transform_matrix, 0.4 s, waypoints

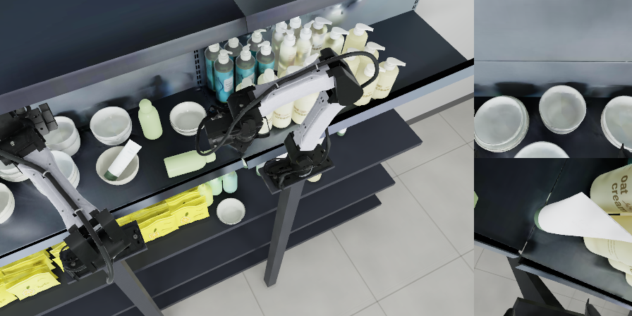R 104 -163 139, 44 -18 -88, 44 -81 38, 44. L 277 352 309, 84 -2 -54, -2 -100 2, 92. Camera -516 156 1116, 48 -23 -84, -43 -90 0
right matrix: 0.785 0.439 0.438 0.104 0.554 -0.813 -0.179 -0.163 0.277 0.383 -0.881 0.139; gripper: 0.044
left matrix: 0.544 -0.017 0.839 0.277 0.005 -1.000 -0.023 0.352 0.839 0.016 -0.544 0.309; gripper: 0.092

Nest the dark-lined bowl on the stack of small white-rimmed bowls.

right matrix: 0.694 0.560 0.453 0.046 0.702 -0.666 -0.253 -0.104 0.160 0.494 -0.855 0.002
